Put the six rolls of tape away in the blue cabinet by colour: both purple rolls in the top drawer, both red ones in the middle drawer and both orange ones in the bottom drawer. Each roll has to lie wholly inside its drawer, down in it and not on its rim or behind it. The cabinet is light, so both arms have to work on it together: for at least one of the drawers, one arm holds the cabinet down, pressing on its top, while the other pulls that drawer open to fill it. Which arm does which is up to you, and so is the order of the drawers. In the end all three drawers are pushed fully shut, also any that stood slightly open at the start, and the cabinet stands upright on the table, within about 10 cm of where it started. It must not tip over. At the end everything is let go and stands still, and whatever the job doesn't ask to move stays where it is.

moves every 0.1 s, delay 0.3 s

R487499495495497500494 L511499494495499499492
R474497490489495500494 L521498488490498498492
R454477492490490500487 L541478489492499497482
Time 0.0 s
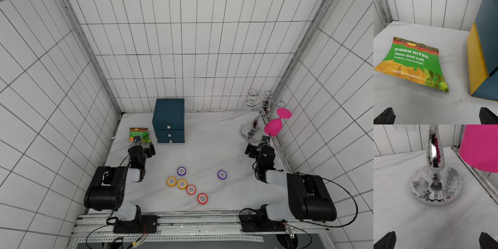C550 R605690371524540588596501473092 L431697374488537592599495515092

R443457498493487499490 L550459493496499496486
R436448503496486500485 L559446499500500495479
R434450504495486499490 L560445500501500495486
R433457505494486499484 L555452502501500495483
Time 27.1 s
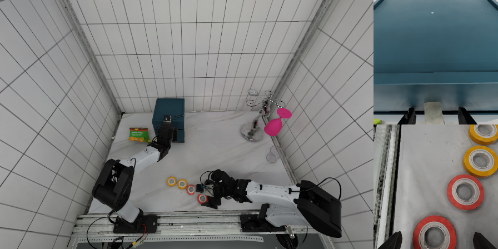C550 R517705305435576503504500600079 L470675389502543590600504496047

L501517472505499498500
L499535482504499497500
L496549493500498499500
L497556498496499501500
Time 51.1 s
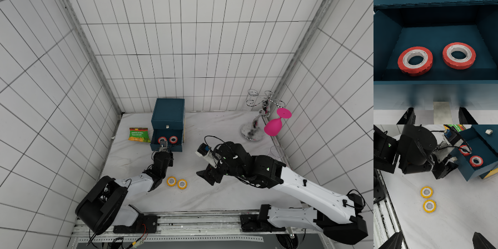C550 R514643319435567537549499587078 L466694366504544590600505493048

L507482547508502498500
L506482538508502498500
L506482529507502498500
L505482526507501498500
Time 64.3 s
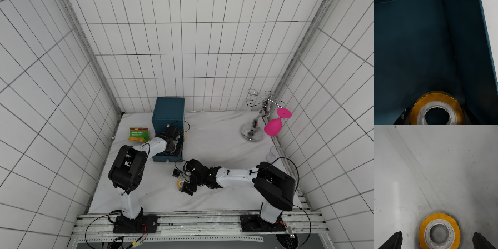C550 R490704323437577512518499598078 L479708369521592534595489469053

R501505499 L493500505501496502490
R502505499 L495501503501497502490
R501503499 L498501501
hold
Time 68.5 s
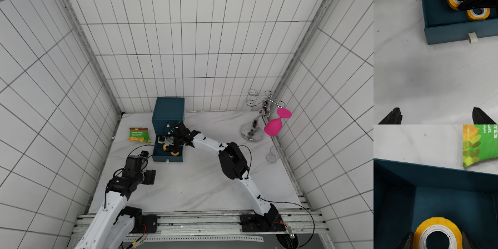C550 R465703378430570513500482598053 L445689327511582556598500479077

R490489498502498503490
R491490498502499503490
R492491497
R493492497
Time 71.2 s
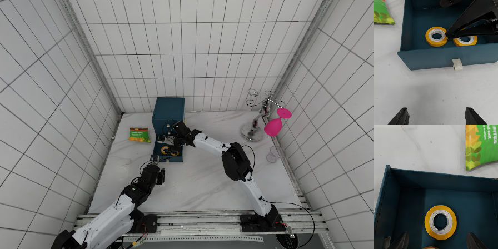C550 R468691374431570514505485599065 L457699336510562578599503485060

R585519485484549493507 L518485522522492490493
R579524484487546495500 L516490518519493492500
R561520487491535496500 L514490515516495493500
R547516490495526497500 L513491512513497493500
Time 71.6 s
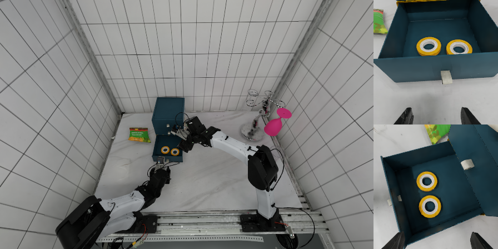C550 R493679370445577533544494589074 L463704341507549587599505489051

R527507499499516498500 L512492523510500494500
R516503503501510498500 L511498533506503497500
R509499507502506498500 L510502547503503499500
R508498506503504498500 L512501556503503498500
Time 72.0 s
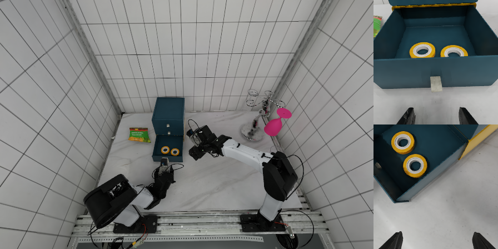C550 R510686363460584537570501572077 L467707344506541591600504492048

R507499506502504498500 L513498560503504498500
R507499505502503498500 L511499559501504499500
R506499504502503498500 L509496560501504499500
R505499503 L509497560501503499500
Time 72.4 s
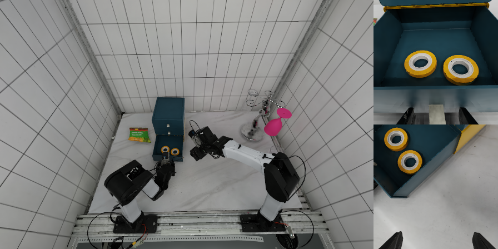C550 R512687363462584539573501568077 L468711359504542591600505494048

R503499501 L507499557
L506500555500502500500
L505500543
L504501534
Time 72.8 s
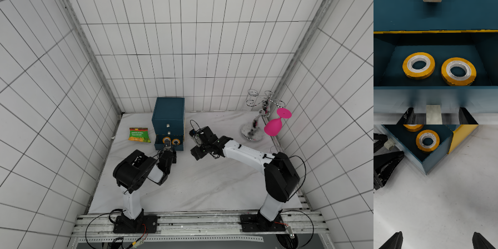C550 R513686364465584541575499566077 L469710379504540592600503494048

L503501526500502500500
L502501524501501500500
L502501517
L502501511
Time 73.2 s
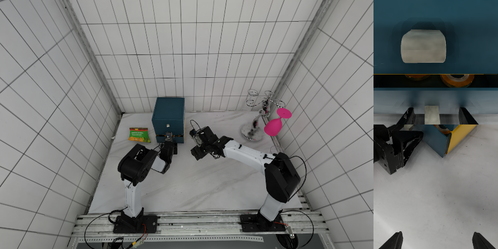C550 R514686364465584542575498566077 L470709390504539592600503494048

L501500508
L501500508
L501500508
L501500508
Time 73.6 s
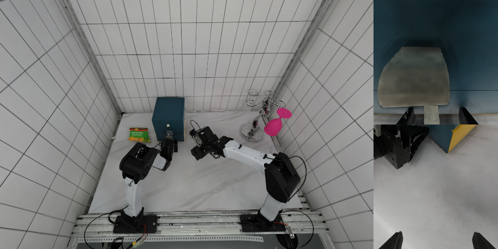C550 R514686364465584542575498566077 L470710393504539592600503494048

L499499494
L497497481501499500500
L496492467
L497483458500499500500
L499463463502499499500
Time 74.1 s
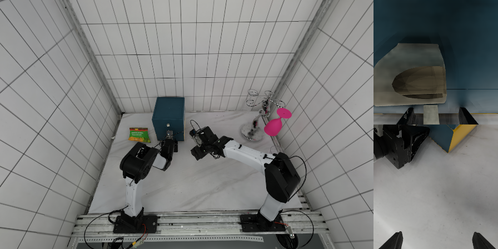C550 R514686364465584542575498566077 L470711392504540591600503494048

L500453467501499499500
L499455475502499498500
L499464479501499498500
L498486484
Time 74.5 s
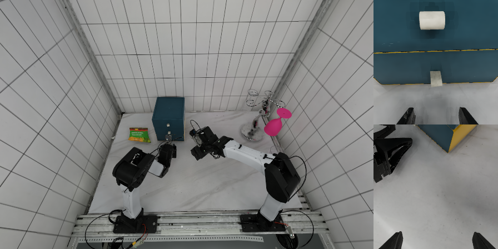C550 R514686364465584542575498566077 L469706381505541591600505493048

L497501488497499501500
L497508490496499501500
L497508491497499501500
L498505493
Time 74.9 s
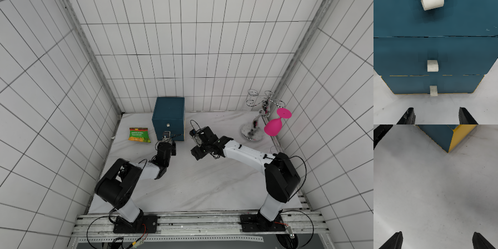C550 R514686364465584542575498566077 L469692378506536593600502493048

L499503493
L499501495
L500498497
L499496499
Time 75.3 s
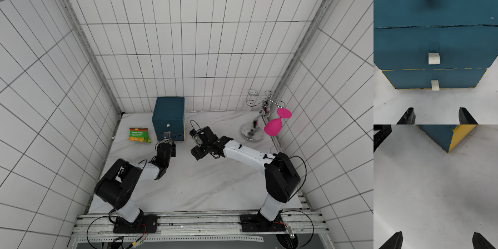C550 R514686364465584542575498566077 L469694376505539592600504493048

L500498500
hold
hold
hold
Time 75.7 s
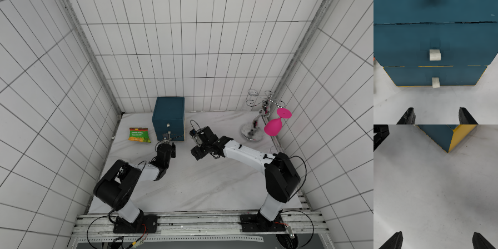C550 R514686364465584542575498566077 L469694375505538592600503494048

hold
hold
hold
hold
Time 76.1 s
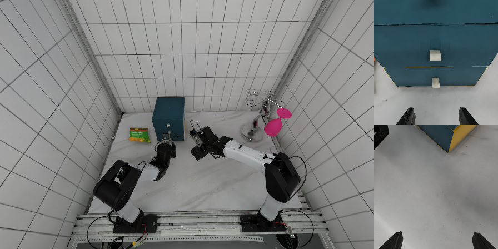C550 R514686364465584542575498566077 L469694375505538592600503494048

hold
hold
hold
hold
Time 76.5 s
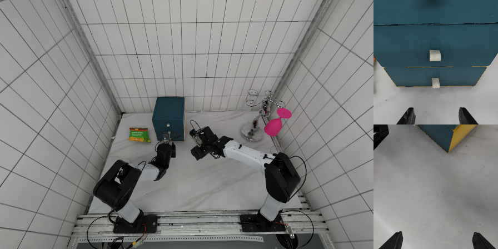C550 R514686364465584542575498566077 L469694375505538592600503494048

hold
hold
hold
hold
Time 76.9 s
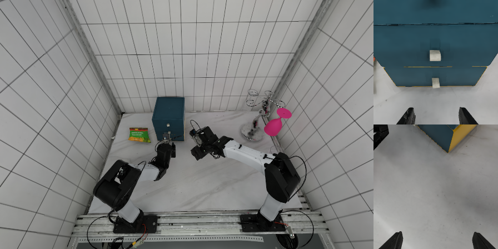C550 R514686364465584542575498566077 L469694375505538592600503494048

done
